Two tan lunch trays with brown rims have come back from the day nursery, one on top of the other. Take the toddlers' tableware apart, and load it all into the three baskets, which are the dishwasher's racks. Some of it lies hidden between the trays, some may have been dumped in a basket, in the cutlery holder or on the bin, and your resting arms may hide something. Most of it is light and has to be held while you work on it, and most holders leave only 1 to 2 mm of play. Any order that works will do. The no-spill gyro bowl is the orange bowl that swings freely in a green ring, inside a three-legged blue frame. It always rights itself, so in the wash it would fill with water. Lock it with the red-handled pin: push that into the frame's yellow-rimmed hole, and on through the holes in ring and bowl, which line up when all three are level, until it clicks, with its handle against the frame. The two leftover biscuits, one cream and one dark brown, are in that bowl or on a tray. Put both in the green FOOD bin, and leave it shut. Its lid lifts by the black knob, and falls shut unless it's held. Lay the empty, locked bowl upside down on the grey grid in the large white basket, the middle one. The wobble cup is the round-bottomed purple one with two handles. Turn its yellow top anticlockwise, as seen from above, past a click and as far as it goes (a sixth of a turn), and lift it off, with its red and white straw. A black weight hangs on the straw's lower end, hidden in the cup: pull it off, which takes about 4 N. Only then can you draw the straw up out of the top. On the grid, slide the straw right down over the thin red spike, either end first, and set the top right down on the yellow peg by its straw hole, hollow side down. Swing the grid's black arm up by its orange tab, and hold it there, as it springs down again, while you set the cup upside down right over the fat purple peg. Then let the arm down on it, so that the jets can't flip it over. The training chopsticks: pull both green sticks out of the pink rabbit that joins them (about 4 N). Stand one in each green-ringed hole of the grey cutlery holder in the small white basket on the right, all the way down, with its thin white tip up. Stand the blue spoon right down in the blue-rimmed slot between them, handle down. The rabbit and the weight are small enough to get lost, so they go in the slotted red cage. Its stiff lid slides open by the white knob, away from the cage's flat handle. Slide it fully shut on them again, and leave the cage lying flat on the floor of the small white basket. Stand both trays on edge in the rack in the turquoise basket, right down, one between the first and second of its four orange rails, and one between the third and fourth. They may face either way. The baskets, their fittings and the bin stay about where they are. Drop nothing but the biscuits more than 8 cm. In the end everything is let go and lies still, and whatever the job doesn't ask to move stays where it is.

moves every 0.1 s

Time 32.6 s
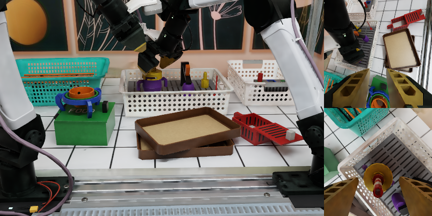C520 R492565503460586531560499580081 L488538462552579532525522406030

R495516502
R495516502
R495516501
R496515501
R497510500
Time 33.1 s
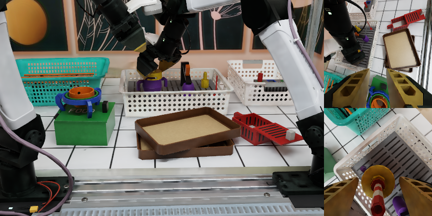C520 R491569504460587530560499580081 L488538462552579532525522406030

R498504499
hold
hold
hold
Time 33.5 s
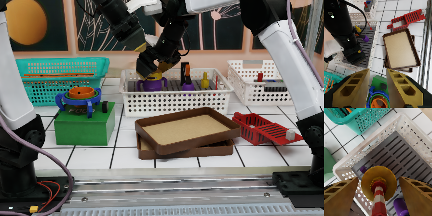C520 R491569504460587530559500581081 L488538462552579532525522406030

hold
hold
R501499500499500500467 L497496507497490491500
R501499500499500500467 L494492513495480482500
R501499500499500500483 L491488521492472471518
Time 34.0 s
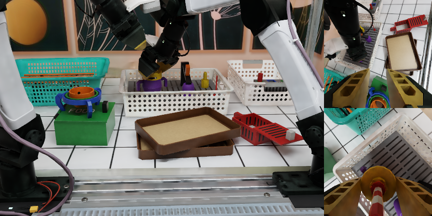C520 R491570504460587530559500581061 L486538465554576537536518409034

R501499500499501500488 L489485523491468464518
R501499500499500500488 L491478526493470457527
R501499500499500500488 L494473529495472453519
R502483498499500499490 L497467531500480451520
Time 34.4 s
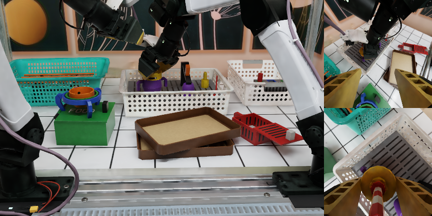C520 R491569503460587529559500581061 L481536473563558552567493426067

R504467497498501498490 L500461533505487450511
R503448498495504505490 L503463528508496457506
R502433500493508512490 L504466521510502464500
R505436498482515524490 L506472511509505476500
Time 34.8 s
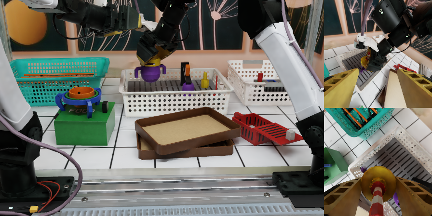C520 R489556503455586526560507579061 L479529483574529561567471432075

R509448497471521532490 L506484505505505485500
R515461496461523535490 L505493500502504492500
R514457494458523537490 L503500499500503495500
R508449490456519539490 L501505499499502497500
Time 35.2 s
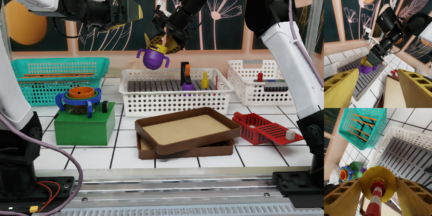C520 R495549505436576510568551553061 L481524483578519560563469429075

R504442485455516540490 L501507499498502498500
R499433480456508541490 L500508499
R497430476457501542490 L499506500
R488432471467494538490 L499504500
